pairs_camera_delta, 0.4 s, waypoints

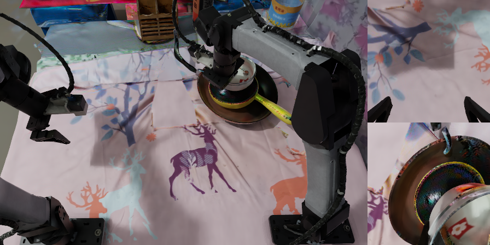R 112 -118 761, 8 31 95, 66 -73 18, 5. L -303 6 684, 40 45 79, -2 87 -49, 93. Camera 722, 0 -49 -87

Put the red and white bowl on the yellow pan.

R: position x=-2 y=+3 z=+9 rotation rx=-0.4 ry=-1.1 rz=-0.2 grip=-5 | L: position x=+0 y=+0 z=+0 rotation rx=+0.0 ry=+0.0 rz=+0.0 grip=-1
